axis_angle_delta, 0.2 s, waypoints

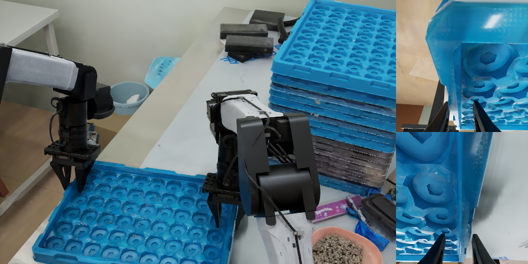R 340 -96 32, -27 -5 -96, 16 -99 1, 34. L 322 251 30, -34 -4 -94, 16 -99 -2, 30. Camera -246 -252 727, 74 28 -61, 35 -94 0

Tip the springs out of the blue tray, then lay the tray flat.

right position: 0.0 -0.4 -0.3; rotation: 0.30 0.54 0.78 0.7; gripper: 3.4
left position: -0.1 0.3 -0.2; rotation: -0.60 0.75 -0.29 0.4; gripper: 3.0
